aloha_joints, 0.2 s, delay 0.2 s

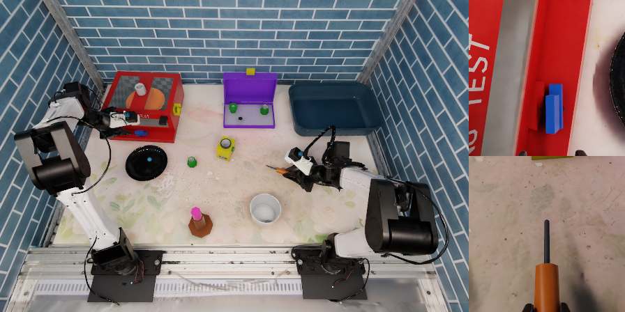R joints -4 84 31 -11 -48 -56, 280 -202 52, 35 72 -60, 90 -45 -1, 15. L joints 20 118 93 -52 32 105, 443 369 88, 35 -43 -83, -94 -9 -34, 31. Camera -118 -8 833, 51 -1 -86, -1 -100 1
[0.356, 2.059, 1.624, -0.908, 0.555, 1.829, 0.33, -0.071, 1.459, 0.544, -0.191, -0.835, -0.978, 0.17]

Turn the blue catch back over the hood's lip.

[0.356, 2.059, 1.624, -0.907, 0.555, 1.829, 0.33, 0.059, 1.667, 0.801, -0.522, -0.962, -1.348, 0.00]
